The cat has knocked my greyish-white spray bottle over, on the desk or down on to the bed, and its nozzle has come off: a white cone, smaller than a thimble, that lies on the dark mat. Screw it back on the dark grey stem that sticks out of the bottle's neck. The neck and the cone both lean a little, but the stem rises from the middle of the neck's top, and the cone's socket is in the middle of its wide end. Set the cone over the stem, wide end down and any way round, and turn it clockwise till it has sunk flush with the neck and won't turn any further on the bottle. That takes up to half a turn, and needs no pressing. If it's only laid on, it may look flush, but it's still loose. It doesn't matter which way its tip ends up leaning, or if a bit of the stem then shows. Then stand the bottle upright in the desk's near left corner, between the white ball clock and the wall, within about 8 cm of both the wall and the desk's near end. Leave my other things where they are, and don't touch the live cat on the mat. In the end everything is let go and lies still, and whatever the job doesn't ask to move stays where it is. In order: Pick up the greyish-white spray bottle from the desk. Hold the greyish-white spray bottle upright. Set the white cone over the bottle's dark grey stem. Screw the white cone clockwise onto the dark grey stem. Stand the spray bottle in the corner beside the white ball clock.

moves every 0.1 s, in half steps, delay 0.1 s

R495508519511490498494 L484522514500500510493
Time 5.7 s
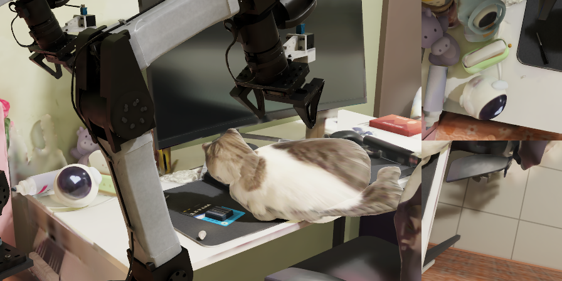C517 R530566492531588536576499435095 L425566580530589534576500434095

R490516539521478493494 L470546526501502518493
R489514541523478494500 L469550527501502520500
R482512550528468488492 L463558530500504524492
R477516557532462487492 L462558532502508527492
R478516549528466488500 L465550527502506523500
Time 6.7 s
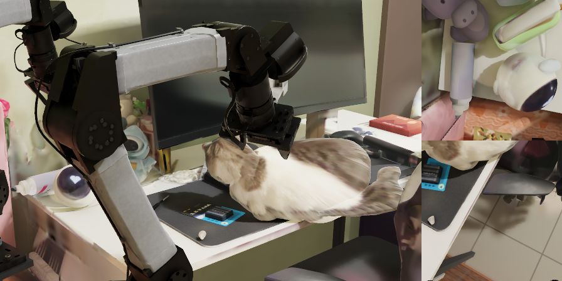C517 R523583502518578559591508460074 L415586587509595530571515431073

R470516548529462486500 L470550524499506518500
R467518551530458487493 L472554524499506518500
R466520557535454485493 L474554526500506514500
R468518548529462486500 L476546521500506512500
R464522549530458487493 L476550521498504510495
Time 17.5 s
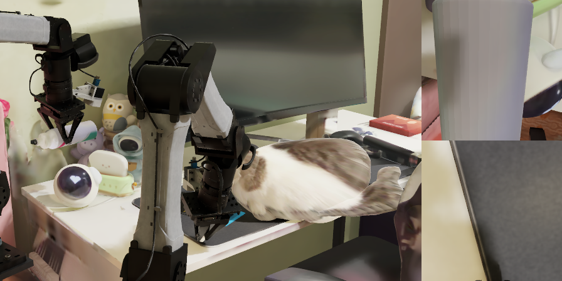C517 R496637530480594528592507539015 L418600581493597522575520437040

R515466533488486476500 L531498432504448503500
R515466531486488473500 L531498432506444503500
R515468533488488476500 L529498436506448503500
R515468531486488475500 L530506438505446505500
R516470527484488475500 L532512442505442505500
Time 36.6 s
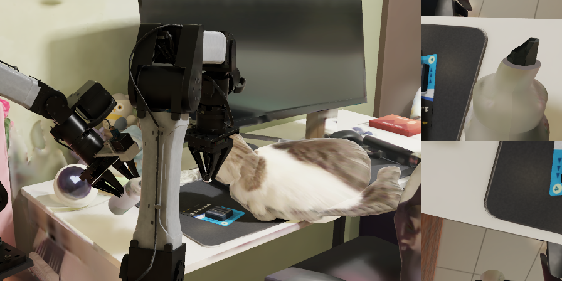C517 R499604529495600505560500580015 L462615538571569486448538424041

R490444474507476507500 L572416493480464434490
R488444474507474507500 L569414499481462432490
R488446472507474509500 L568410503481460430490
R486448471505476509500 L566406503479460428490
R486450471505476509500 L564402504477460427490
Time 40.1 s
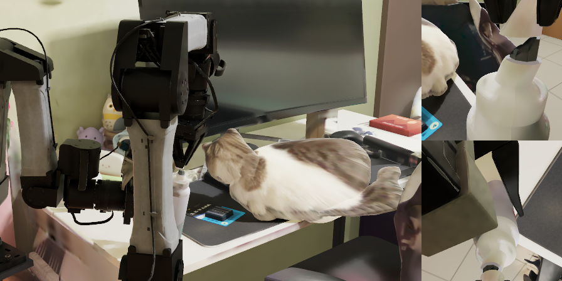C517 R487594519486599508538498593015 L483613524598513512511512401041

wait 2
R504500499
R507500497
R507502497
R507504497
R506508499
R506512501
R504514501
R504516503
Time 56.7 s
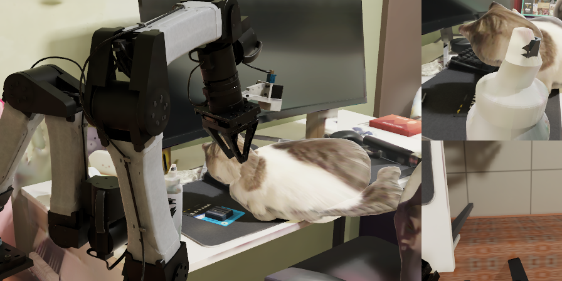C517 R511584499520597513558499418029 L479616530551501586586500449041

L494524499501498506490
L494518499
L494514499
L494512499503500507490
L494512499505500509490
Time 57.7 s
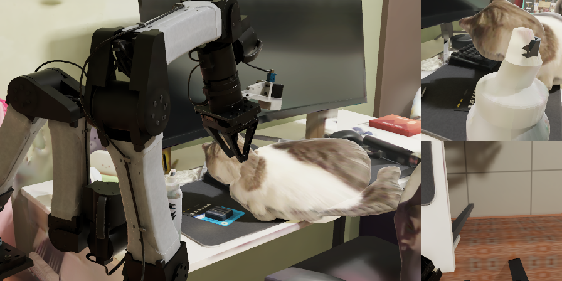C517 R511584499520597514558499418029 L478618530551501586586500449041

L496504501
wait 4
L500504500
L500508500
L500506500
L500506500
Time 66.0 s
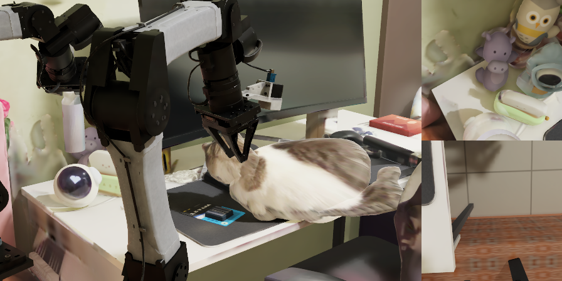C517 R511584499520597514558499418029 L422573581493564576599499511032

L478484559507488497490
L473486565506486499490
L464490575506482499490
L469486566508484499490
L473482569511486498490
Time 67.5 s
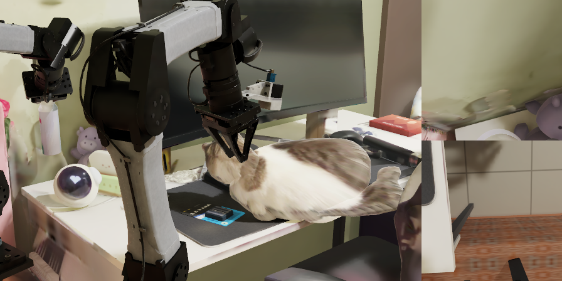C517 R511584499520597514558499418030 L401586607470563572592499540032

L503552519511500498490
L501552518508500499490
L501538516506498499490
L503530519506498499490
L503524517506498499490
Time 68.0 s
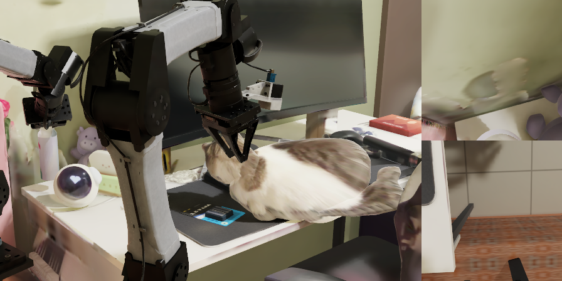C517 R511584499520597514558499418030 L400600606469564571592501540032

L502526514
L502522512
L502516512
L504512515506498499490
L502512514
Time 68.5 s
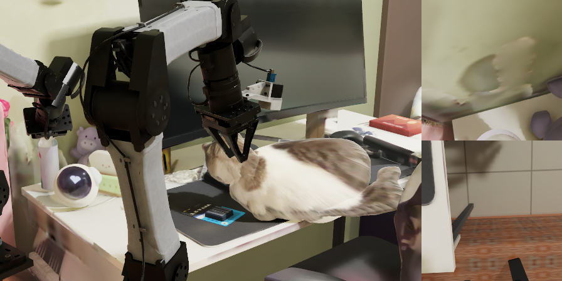C517 R511584499520597514558499418030 L400606606469564570592501540032

L502512512504498501490
L500514510
L501512508502498500490
L501512508
L499512506
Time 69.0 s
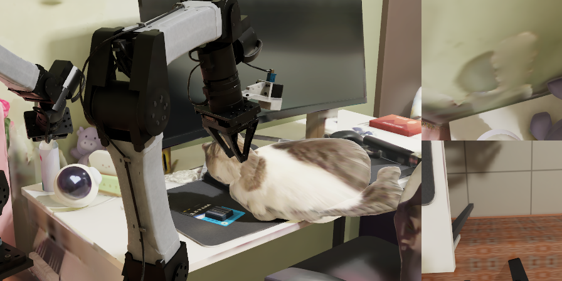C517 R511584499520597514558499418030 L400607607469563571592500540032

L499512506
L499512506
L499512506
L499512504
L500512500
L500512498
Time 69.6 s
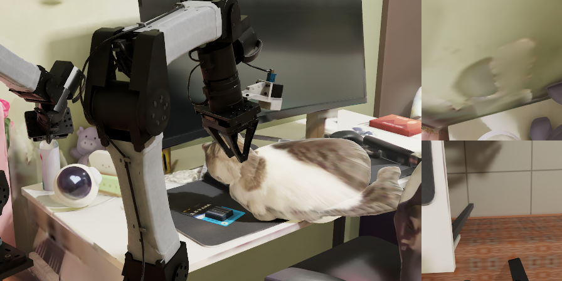C517 R511584499520597514558499418030 L400607608468561572592500540032

L501512496
L501512496
L501512494
L501506494
L501498494
L501498494494502499522
L501498494494502499522
L501496496496502499515
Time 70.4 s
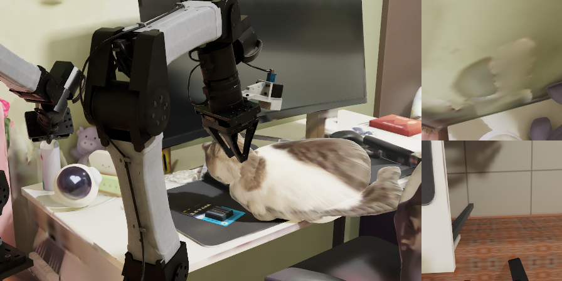C517 R511584499520597514558500418030 L400608608468562572592501540045

L500490498
L500488500
L500488500
L508470485
L517452470
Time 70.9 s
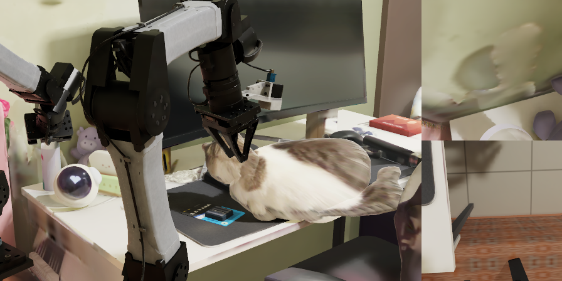C517 R511584499520597514558500418030 L400609607469564570592502540052

L524436453
L526432441506496501500
L527436423502494502500
L526440411499492504500
L517450420499490506500
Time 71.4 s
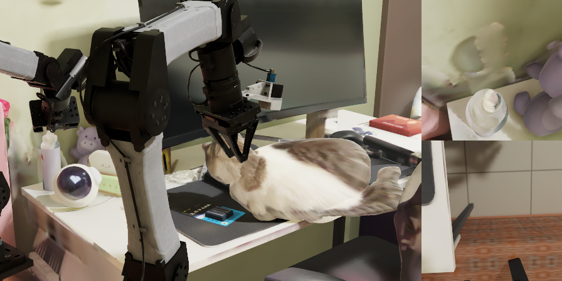C517 R511584499520597514558500418030 L408598598473564572593499536052

L500462435501488506500
L488476451501486508500
L486480461501488506500
L491476470503490505500
L493478479505492505500
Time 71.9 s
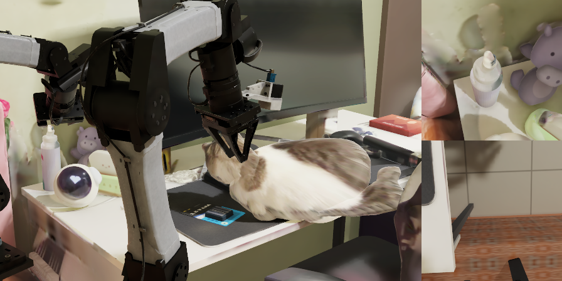C517 R511584499520597514558500418030 L412592587471565570593501538052

L495480481505494505500
L495482483505494505500
L497480483505496505500
L496482487505496505500
L493486491503496505500
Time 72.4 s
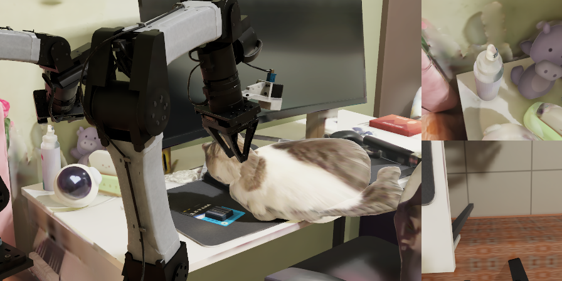C517 R511584499520597514558500418030 L413590584470565570592500539052

L492488497503496505500
L492490499503496507500
L494492499505498507500
L494492499505498507500
L496494501503498505500
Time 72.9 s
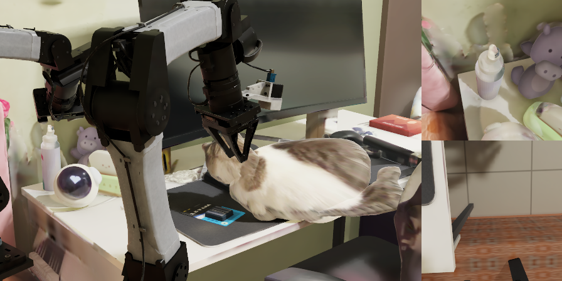C517 R511584499520597514558500418030 L413589583469564570592500540052

L496496501
hold
hold
hold
hold
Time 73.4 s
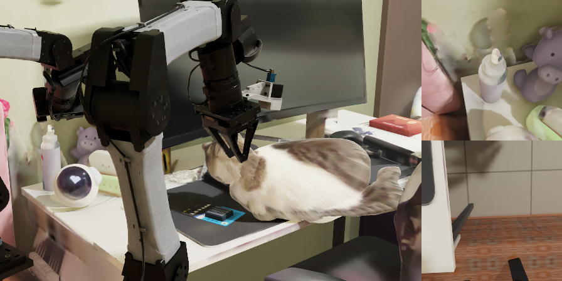C517 R511584499520597514558500418030 L413588583468563571591501541052

hold
hold
hold
hold
hold
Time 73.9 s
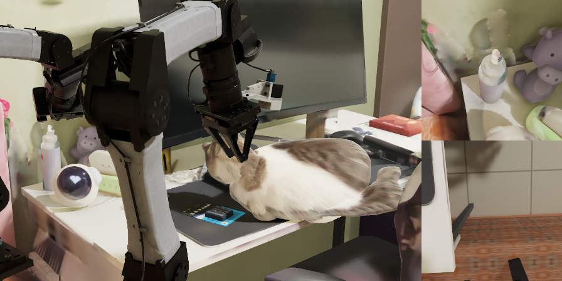C517 R511584499520597514558500418030 L413588583468563571591501541052

hold
hold
hold
hold
hold
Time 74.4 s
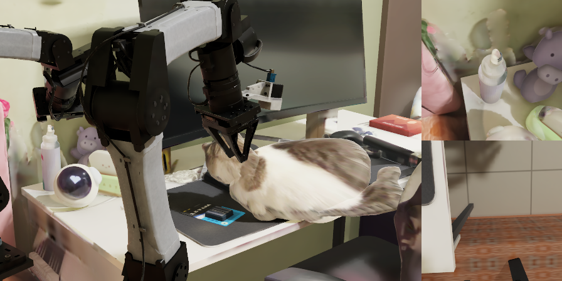C517 R511584499520597514558500418030 L413588583468563571591501541052

hold
hold
hold
hold
hold
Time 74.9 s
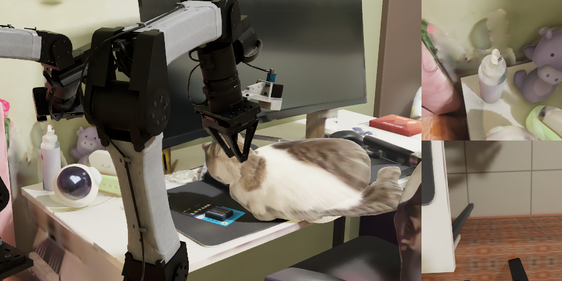C517 R511584499520597514558500418030 L413588583468563571591501541052

done
